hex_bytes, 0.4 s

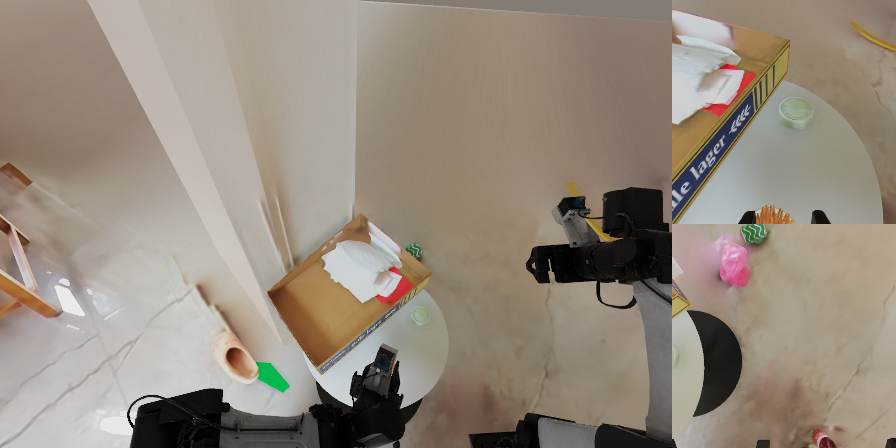R 413 573 367, 0 86 51, 100 -2 4, 95. L 91 757 238, 44 35 82, 89 -5 -46, 28. Camera 894, -2 77 64, 100 3 0

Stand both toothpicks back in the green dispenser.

8008008008008008000008627FF7677DE4C685182D
